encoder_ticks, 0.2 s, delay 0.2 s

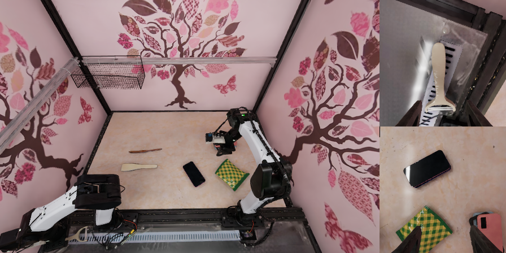R joints 7 93 88 -82 -25 -85, 285 -200 191, 0 42 -91, 100 3 1, 60. L joints 110 63 39 -57 1 4, -60 485 65, -3 15 -99, 96 28 2, 53. Camera -130 -45 877, 64 -2 -77, -2 -100 0
2124,3110,3047,1120,1763,1086,60,3303,2766,2491,1403,2065,2089,53

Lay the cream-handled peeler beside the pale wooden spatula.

2124,3110,3046,1120,1763,1086,60,3310,2815,2413,1522,2053,2100,54
